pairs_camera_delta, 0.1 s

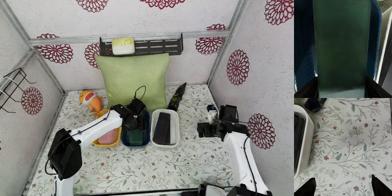R 308 159 742, -1 19 98, 100 -6 3, 85. L -61 168 820, 15 42 90, 99 -10 -11, 71. Camera 832, -3 -65 -76

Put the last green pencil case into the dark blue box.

R: rotation rx=-0.1 ry=+0.0 rz=+0.0 grip=+1 | L: position x=-3 y=-6 z=-2 rotation rx=+1.6 ry=-1.2 rz=+0.1 grip=-41
